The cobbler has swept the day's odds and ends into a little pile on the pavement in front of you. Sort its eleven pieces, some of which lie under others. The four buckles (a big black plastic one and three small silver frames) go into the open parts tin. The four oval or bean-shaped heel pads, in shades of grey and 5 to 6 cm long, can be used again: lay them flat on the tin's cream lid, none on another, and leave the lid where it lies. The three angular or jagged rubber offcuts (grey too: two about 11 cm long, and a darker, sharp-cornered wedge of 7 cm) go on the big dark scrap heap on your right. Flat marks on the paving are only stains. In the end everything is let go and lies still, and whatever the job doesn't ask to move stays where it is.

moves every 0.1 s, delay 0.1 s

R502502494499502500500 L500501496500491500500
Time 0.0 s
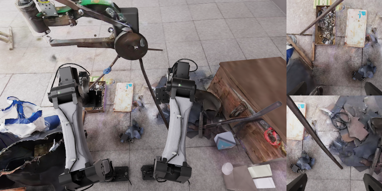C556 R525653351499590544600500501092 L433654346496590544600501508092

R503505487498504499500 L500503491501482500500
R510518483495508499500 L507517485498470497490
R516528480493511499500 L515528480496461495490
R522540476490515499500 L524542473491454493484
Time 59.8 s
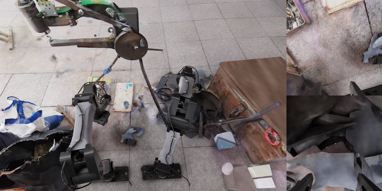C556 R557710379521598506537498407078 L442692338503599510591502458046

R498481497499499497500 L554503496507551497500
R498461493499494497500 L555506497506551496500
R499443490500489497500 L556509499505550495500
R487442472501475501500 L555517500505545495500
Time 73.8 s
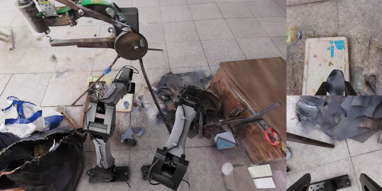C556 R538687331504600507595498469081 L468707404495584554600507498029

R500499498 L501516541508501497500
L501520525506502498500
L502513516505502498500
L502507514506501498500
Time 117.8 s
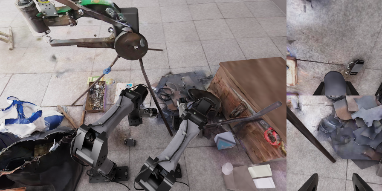C556 R539686334490591541599507507056 L483698338503600500518499402034

L487491522511472493500
L483494533513462492500
L478499542515453491500
L476500548517448491500
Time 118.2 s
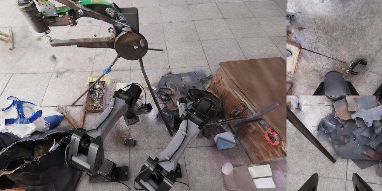C556 R539686334490591541599507507056 L477696341505600506542504409034

L472499551519445492500
L471496553521444493500
L469499553521443495500
L467502552520443498500
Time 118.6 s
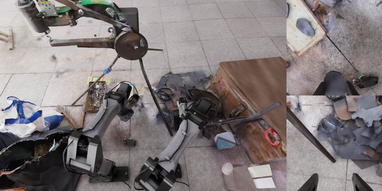C556 R539686334490591541599507507056 L467699350501598519582510443034

L469500562521447498500
L470498573522450499500
L477504581519465499500
L484503588518478500500
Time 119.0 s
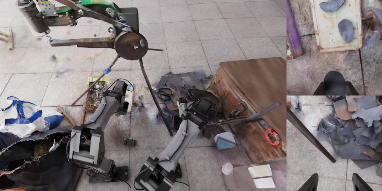C556 R539686334490591541599507507056 L458703361487596526598516489034

L490508581515490500500
L494514571512497501500
L495520547509499501500
L496523530506500501500
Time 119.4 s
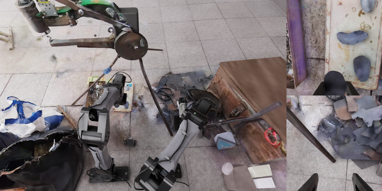C556 R539686334490591541599507507056 L454711379483594528599517501034

L496516521506499501500
L497513517505499501500
L497509514504499501500
L496506514505499501500
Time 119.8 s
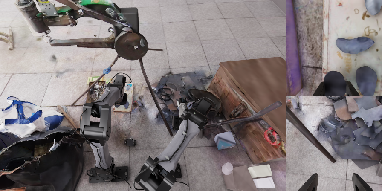C556 R539686334490591541599507507056 L454715381483594528598517501034

L496504514505499501514
L497504514505499501511
L497503514505499501506
L497503514505499501500
